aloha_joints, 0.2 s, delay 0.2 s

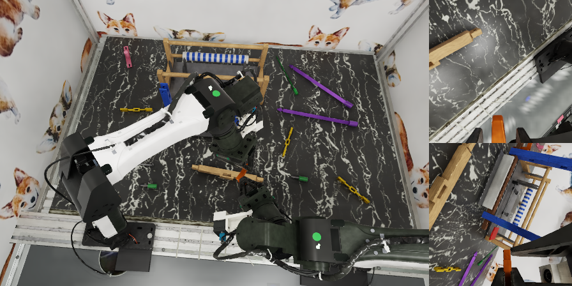R joints 93 66 43 -27 51 -63, 135 -30 189, 78 40 -48, 29 44 85, 6. L joints -51 102 95 -72 30 -23, 178 -27 191, -28 -43 -86, -39 -76 51, 29. Camera -33 35 801, 40 3 -92, 8 -100 1
[-0.882, 1.778, 1.651, -1.264, 0.528, -0.406, 0.32, 1.620, 1.145, 0.752, -0.468, 0.897, -1.105, 0.06]

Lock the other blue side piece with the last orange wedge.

[-0.838, 1.790, 1.770, -1.410, 0.538, -0.328, 0.34, 1.620, 1.145, 0.752, -0.468, 0.897, -1.105, 0.00]
